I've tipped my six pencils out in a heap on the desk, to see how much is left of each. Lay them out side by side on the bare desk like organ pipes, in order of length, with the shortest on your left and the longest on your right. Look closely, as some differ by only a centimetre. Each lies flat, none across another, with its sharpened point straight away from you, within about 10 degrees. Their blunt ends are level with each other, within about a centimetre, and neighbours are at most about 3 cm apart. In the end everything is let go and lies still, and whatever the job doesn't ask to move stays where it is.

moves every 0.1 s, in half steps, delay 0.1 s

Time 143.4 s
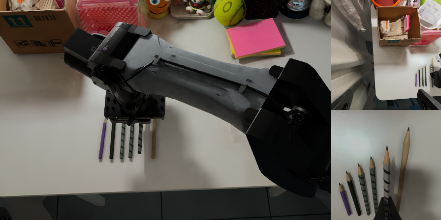C569 R477672311499600499600501496006 L411602323503588547600499496094

R504528496
R504528496
R504526496
R502516496
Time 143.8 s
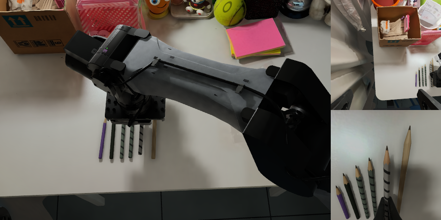C569 R478675310501600498600499496006 L411602323503588547600499496094

R500506498
hold
R500496504
R502496504
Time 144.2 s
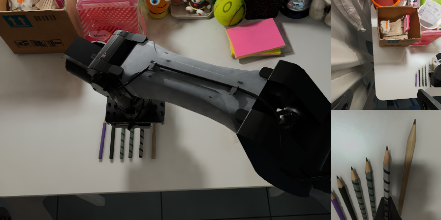C569 R478676310501600498600499496006 L411602323503588547600499496094

R502498504
R502496502
hold
hold
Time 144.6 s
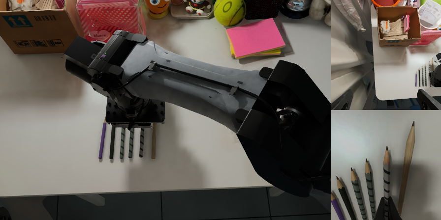C569 R478676310502600499600498496006 L411602323503588547600499496094

R500500500
R500504500
R500508500
R500512500
R500508500
R500506502
R500504502500500500514
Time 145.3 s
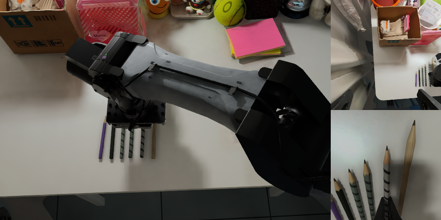C569 R478677310502600499600498496006 L411602323503588547600499496094

R500504502500500500510
R500504500500500500506
hold
hold
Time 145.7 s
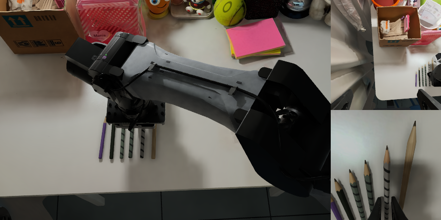C569 R478677310501600499600499496017 L411602323503588547600499496094

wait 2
R500492500
R500484500
R500464500
R500444500
R510426495510500499529
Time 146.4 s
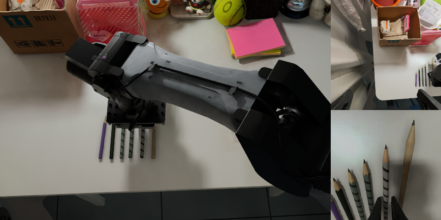C569 R478675310502600499600498496017 L411602323503588547600499496094

R523420489518500499529
R545396475526500498516
R550366469532498504500
R545358475539500508500
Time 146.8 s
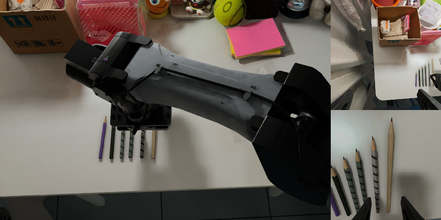C569 R484667306506600506600494497045 L411602323503588547600499496094

R541368483539500508500
R528414494528502504500
R518454501516502501500
R512478503508502500500
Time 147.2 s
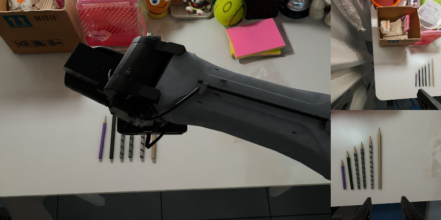C569 R487652304502598521600498497045 L411602323503588547600499496094

R510482501
R508480501
R506480502
R506480500
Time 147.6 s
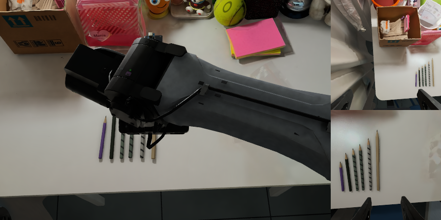C569 R488652304503597522600497497045 L411602323503588547600499496094

R504482500
R502484500
R500490500
hold
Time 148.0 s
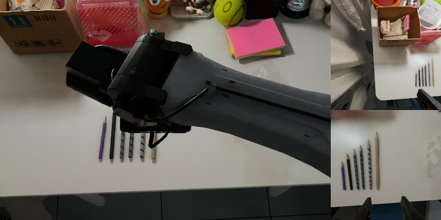C569 R489650304502597523600498497045 L411602323503588547600499496094

hold
hold
hold
hold
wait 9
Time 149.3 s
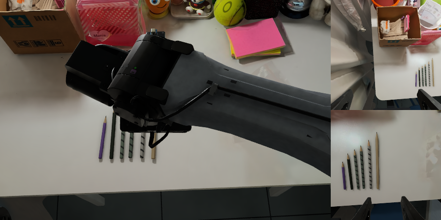C569 R489649304502597523600498497045 L411602323503588547600499496094

done
